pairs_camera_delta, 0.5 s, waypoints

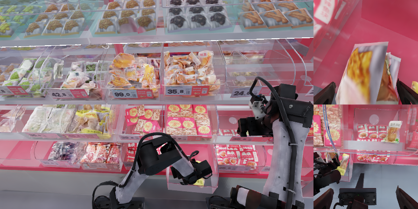R 365 103 659, 6 34 94, 100 -3 -6, 92. L 140 336 956, -7 5 100, 94 -32 8, 91. Camera 750, -6 -74 -67

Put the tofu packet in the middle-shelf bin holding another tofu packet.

R: position x=+0 y=+0 z=+0 rotation rx=+0.1 ry=+0.0 rz=+0.0 | L: position x=-4 y=-18 z=-13 rotation rx=+3.2 ry=-5.0 rz=+12.9 grip=-11
